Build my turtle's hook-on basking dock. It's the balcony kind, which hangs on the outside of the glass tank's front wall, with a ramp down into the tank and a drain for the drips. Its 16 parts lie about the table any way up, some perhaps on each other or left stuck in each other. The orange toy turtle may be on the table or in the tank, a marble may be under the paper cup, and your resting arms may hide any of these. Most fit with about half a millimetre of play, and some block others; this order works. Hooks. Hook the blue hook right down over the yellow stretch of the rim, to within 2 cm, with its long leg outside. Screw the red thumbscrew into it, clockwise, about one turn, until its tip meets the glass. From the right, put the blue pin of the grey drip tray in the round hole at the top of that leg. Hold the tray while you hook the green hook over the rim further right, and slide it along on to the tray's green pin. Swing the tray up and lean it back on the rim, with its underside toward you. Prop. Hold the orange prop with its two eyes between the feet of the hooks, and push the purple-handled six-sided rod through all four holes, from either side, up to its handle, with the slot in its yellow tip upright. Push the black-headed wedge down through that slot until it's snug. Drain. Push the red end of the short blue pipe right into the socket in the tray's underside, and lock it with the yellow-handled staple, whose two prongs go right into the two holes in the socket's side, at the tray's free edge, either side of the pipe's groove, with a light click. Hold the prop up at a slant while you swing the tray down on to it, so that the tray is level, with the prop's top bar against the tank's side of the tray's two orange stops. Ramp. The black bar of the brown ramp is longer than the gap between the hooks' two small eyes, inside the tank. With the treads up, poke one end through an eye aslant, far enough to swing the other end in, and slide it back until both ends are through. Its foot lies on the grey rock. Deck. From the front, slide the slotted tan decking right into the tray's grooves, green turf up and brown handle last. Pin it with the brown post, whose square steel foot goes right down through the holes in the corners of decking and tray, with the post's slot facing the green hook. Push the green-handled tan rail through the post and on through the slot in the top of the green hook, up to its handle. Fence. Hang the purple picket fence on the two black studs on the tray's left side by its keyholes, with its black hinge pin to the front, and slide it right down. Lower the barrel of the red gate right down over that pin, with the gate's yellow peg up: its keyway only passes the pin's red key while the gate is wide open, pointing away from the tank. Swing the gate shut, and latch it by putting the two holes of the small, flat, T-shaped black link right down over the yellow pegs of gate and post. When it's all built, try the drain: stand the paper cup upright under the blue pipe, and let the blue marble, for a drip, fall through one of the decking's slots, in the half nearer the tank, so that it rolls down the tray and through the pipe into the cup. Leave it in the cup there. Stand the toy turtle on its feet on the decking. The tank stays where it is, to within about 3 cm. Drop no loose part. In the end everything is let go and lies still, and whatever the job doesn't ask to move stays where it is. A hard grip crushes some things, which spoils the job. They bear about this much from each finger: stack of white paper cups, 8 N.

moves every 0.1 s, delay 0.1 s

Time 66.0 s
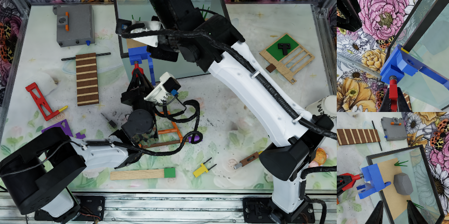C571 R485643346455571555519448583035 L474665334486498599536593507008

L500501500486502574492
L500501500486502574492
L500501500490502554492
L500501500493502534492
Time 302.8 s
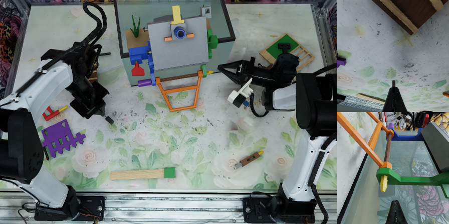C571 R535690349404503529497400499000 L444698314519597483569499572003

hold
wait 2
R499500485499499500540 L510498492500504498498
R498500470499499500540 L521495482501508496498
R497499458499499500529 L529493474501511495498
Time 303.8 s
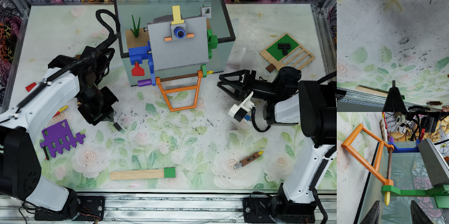C571 R534689334404504528497400504044 L453694306522596482578494563003

R488494471 L523499476498508494498
R487496473499498498500 L523498479498507494498
R486498472497499497500 L524499478497508494498
R482498462494499496500 L529498472497510494498
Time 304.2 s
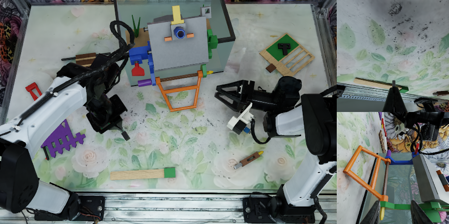C571 R530686324404506526496400505044 L461692299525595480584490554003

R485499471496499497500 L523499476497508494498
R486500472495499496500 L522498480497507494498
R486503471494500495500 L524498482496507494498
R483501461493499494500 L530496480496510494498
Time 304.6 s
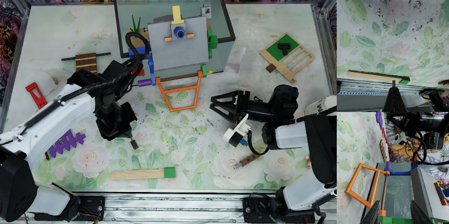C571 R525683314403509524493401508044 L469690292527593477588486545003

R487502471495499495500 L525497485497508494498
R488505473494500494500 L526495490497507494498
R487507470492500493500 L527495493497508494498
R483505461492499492500 L533494493497511493498
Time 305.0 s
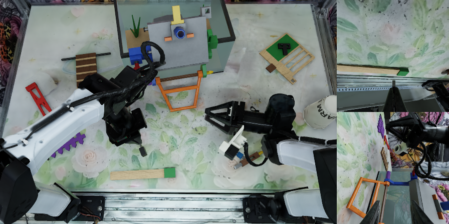C571 R520680303403513522488401510044 L476687288530592473591481536003

R488505471494500493500 L527498493496509494498
R489509472492501491500 L526499495495509495498
R489511470491501490500 L528498496495511494498
R486508463492500489500 L532496497496512493498
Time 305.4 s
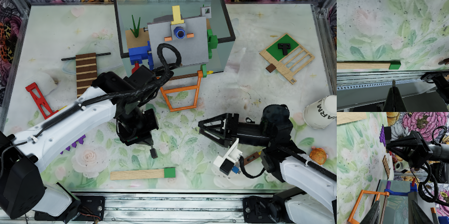C571 R514676293404518519483402510044 L485685287531590469593477528003

R490510472492501491500 L527498495496511494498
R493515477491502490500 L522499495496510495498
R495518482491503490500 L519500496496508496498
R495514481492502491500 L518500496496508496498
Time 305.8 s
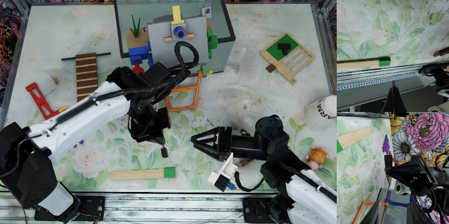C571 R510675283404524517477403511044 L493682286533588465594473519003

R495510484494502492500 L516501496496507496498
R496510488494502493500 L514502496496506497498
R497508491495502494500 L512503496496505497498
R497505494497502495500 L511504496497505498498
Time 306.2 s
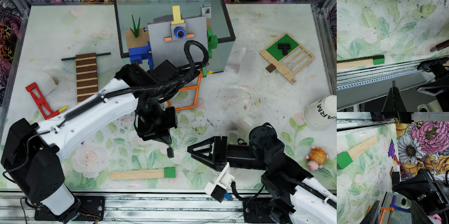C571 R509677278406530516472405514044 L496681286533586462594470514003

R496501494498501496500 L510504497497505498498
R495499494498501497500 L510504498497505498498
R495497494499500497500 L510504498497504498498
R496495497 L509505497497504498498
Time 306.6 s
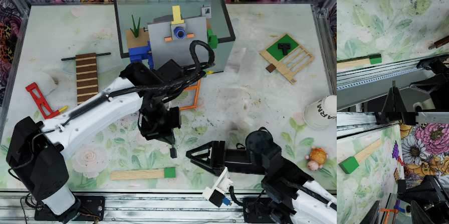C571 R508678275407534515469406516044 L499680286533586461594469511003

R497495500 L507506497497503498498
R497496501 L505506498497502499498
R497495501 L504507499497502499498
R497494501 L504507499497502499498
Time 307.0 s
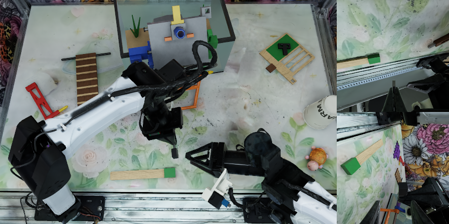C571 R508678275408535516467407517044 L499680285533586460594469510003

R497494501 L504507499497501499498
R497495500 L503505499
R498498500 L503503500
L502501500
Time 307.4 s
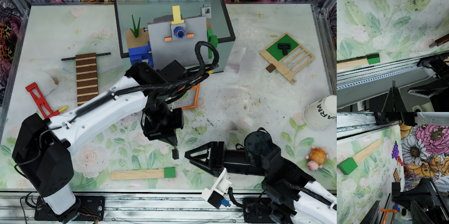C571 R507677275407534515468407516044 L500681285532585458594469510003

hold
hold
hold
hold
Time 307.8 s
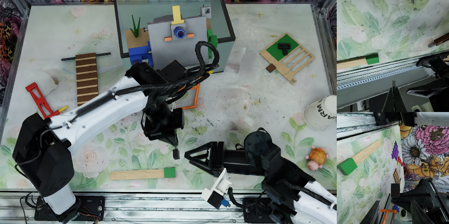C571 R507677275407534515468407516044 L500682285533584458594468510003

hold
hold
R493502503
R488505506500499499500
R487504506
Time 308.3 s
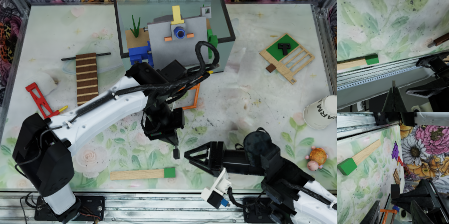C571 R506678275408536514467407517044 L500682285533584458594468510003

R487501506
R488497503503500502500
R488495503504500503500
R489497504503500503500
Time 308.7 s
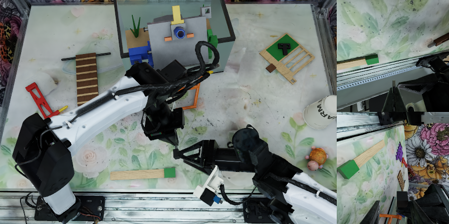C571 R502681276408538513464408518044 L500682285533584458594468510003

R492497504502501502500
R492497503502501502500
R491496502502500502500
R491498503
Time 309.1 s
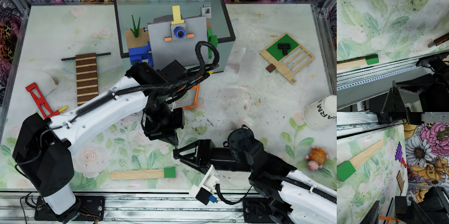C571 R500681277408538513465408517044 L500682285533584458594468510003

R493499503
R496497502
R497496501502500502500
R498496500
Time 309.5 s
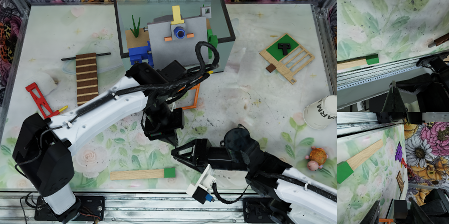C571 R499681278408538514465408517044 L500682285533584458594468510003

R498497500
R499497500
hold
hold
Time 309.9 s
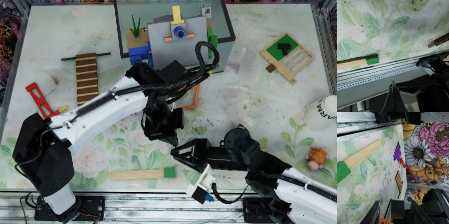C571 R498681278408537514466407516044 L500682285533584458594468510003

hold
hold
hold
hold
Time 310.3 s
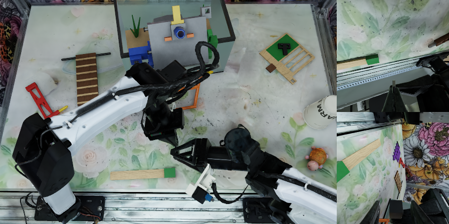C571 R498680278408536514466407516044 L500682285533584458594468510003

R500501499500500500460
R500501499500500500460
R500502499500500500478
R500501500500500500486
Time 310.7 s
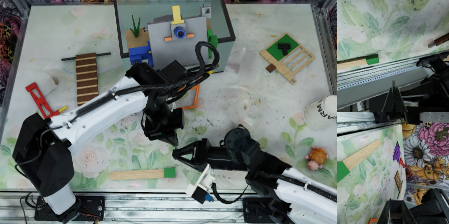C571 R498680278408536514466407516015 L500682285533584457594468510003

R501501500500500500486
R500501500500500500486
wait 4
L500500500500500500524
L500500500500500500524
L500500500500500500517
R501503499
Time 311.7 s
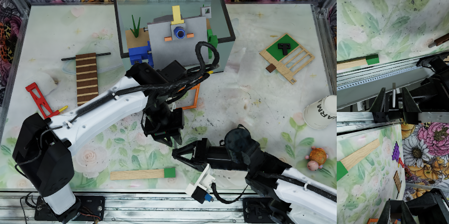C571 R498680278408535514467407515015 L500682285533584458594468510025

R501503499
R501503499
R501503499 L497492504
R501503499 L494485507
R501502499 L492478510
R501502500 L490475513
L491483509
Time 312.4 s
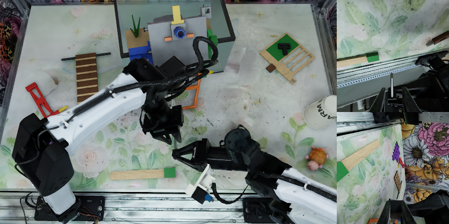C571 R498680278408536514466407516015 L499677287534584458594467510025

L493491504
L495497500
L497498501
L499497503
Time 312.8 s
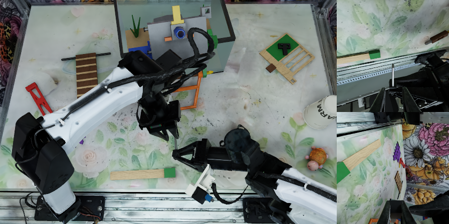C571 R498681278408536514466407516015 L498675287533584457594468510025

L499497503
L499498503
L499499503
hold
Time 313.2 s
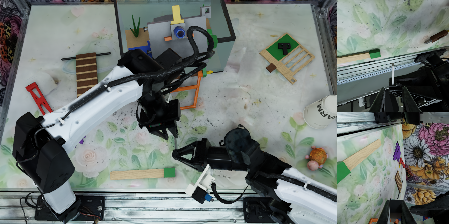C571 R498681278408536514466407516015 L497675288533584457594468510025

hold
hold
hold
R503496502496506500490 L501497502506504498500
R507492504491513501490 L501493503512508495500
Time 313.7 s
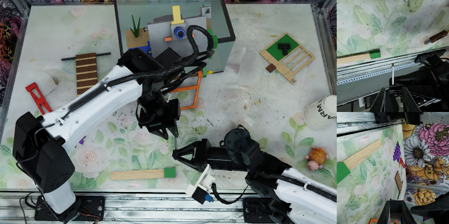C571 R498681278408537514466408517015 L497675288533584457594468509025

R510489506486519501490 L502490504518511493500
R512488507483522502490 L504485504522513490500
R513492510481523502490 L504483503524514489500
R513493512480524502490 L504484504524514490500
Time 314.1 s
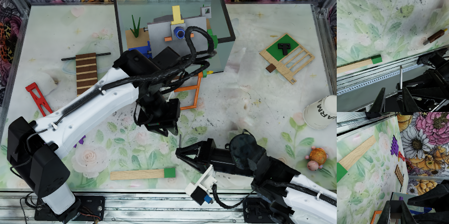C571 R501677278410537525472409532015 L497672290534588468592462494025

R513491512481525504490 L505487505524513490500
R512488512482525506490 L505488506524513491500
R512483513483526508490 L506487507525513491500
R512481514484526510490 L507485508526513490500
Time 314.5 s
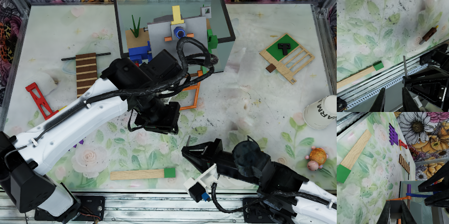C571 R505677280416540537483416551015 L497669290538591481587458474025

R512480514485527511490 L507485509527513490500
R513479514485527512490 L507485510527512490500
R513478515486527514490 L508489514527512490500
R514477516486527515490 L509493518527512490500
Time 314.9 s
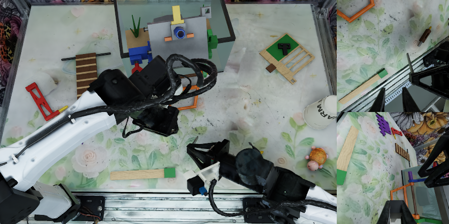C571 R509674282423540550501423564015 L497666291543590495580459456025

R514478519487526517490 L510500523528511490500
R513479522488526518490 L511504527529511490500
R513480529489526519490 L512508532530511490500
R512481535490525520490 L514509537531511489500
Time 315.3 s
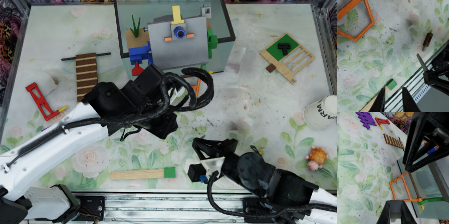C571 R513673286432539562525432569015 L497672295547588508572467439025

R511480543491524521490 L514509541532510489500
R510480548493524522490 L514507543533509490500
R504478535496517519490 L515496534528507490500
R501474535498515521490 L515494534528507490500
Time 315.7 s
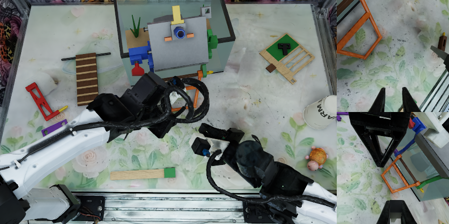C571 R518676299445541573547444568015 L498681303551583522565479427025

R502472539499516522490 L514498536529506491500
R500471535501513521490 L511498530524505493500
R500472536501513521490 L511501531525505494500
R500473539501514523490 L513503535527505494500
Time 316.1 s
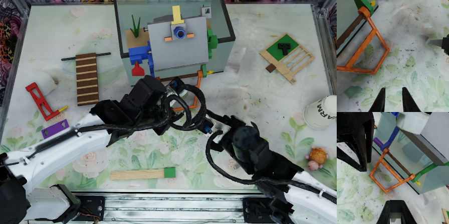C571 R521677308453539579563452562015 L500684310556576533560490420025

R499473534502512520490 L510503529523504494500
R501474538502513521490 L509504531524503495500
R501473540502514522490 L511501534527503494500
R500474535503512520490 L510497529524503494500
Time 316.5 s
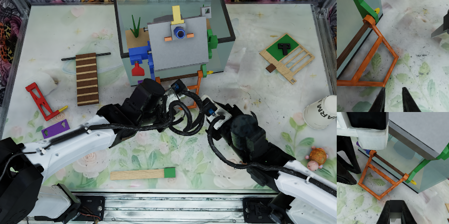C571 R523677318459537583576463554015 L501691317558569543556504417025

R502475538503514521490 L508493521518502495500
R503476541504515522490 L508482515514501494500
R503476537504514519490 L508480511511500493500
R506477540504516519490 L506484508508500494500
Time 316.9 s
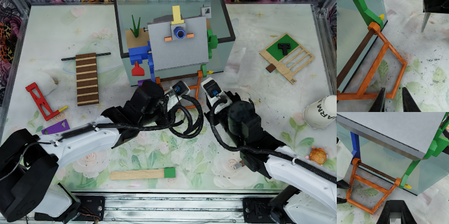C571 R525678329466536587586474544015 L502693321559565548555512417025

R506475540505516520490 L505487506507500495500
R506477538505515518490 L504489504506500496500
R507480535505514517490 L503491503504500497500
R506480530505513516490 L502492502503500497500
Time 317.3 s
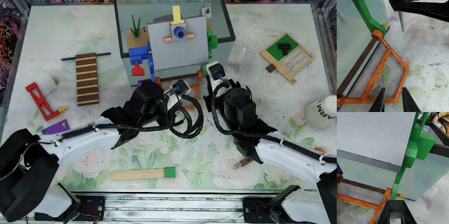C571 R527678338473533591593485533015 L502692322561561551555514418025

R506480529505512515490 L502493501
R505481526505511514490 L501496500
R505481522506510512490 L500496499
R502485518505508510490 L500498499
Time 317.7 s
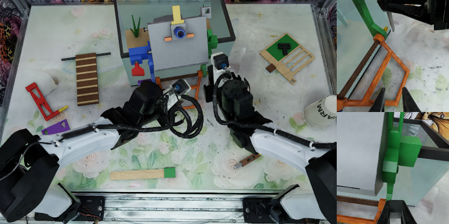C571 R528678344479531593597493524015 L503690322562559552555514418025

R500487514505506509490
R499489513505506508490
R498489512506505507490
R497489512506505507490
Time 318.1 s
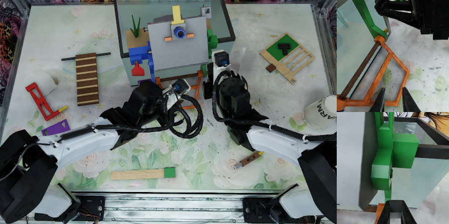C571 R528680346481531593598496521015 L503690322562558552555515418025

R497487511506505507490
R498484510506504507490
R498482508506504506490
R498482507506503505490
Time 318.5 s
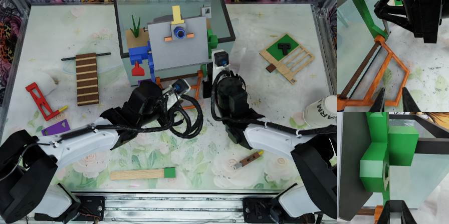C571 R528681347483530594598497519015 L503690322562558552555515418025

R498483507505503505490
R498483507505502505490
R498486505505502504490
R498492503503501503490
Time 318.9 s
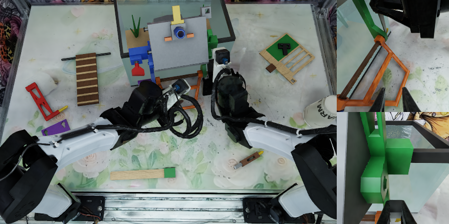C571 R528677349484526595599500517015 L503690322562558552555515418025

R499497501
hold
hold
hold
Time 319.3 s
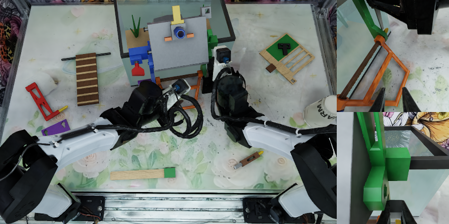C571 R528676349484525596599501516015 L503690322562558552555515418025

R499503500500500499490
R499506499501499498490
R499507499
R499507499
R500507498
R500507497
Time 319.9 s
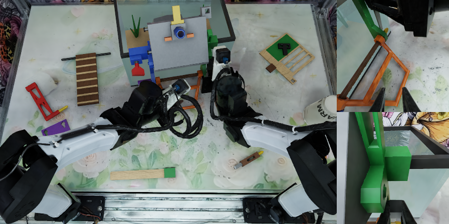C571 R528677350485523596599501516015 L503690322562558552555515418025

R500507496499499497490
R500507496499498497490
R500507496499498497490
R500507496499498497490
R500507496499498497490
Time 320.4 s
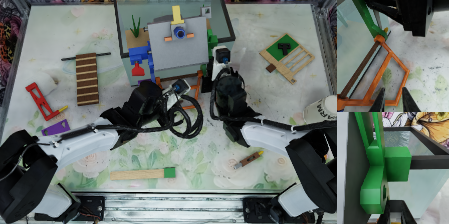C571 R528677350485522596599501515015 L503690322562559552555515418025

R500508496498499497490
R500507496498499498490
R499505498
R500504499
